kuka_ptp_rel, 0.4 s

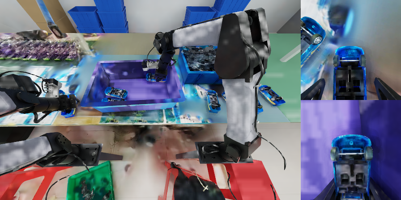R joints 28 131 107 -53 -7 -57, 424 -57 42, 12 21 -97, 99 -9 10, 50. L joints 32 68 22 -11 11 15, 235 426 36, 54 12 -83, 23 -97 0, 88. Camera -23 -1 458, 55 -1 -84, -2 -100 1

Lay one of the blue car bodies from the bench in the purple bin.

R: PTP_REL {A1 0.06, A2 0.05, A3 0.07, A4 -0.07, A5 0.03, A6 0.07}
R: GRIP(36.4)
L: PTP_REL {A1 0.03, A2 0.21, A3 -0.35, A4 0.44, A5 -0.12, A6 0.07}
L: GRIP(88.3)
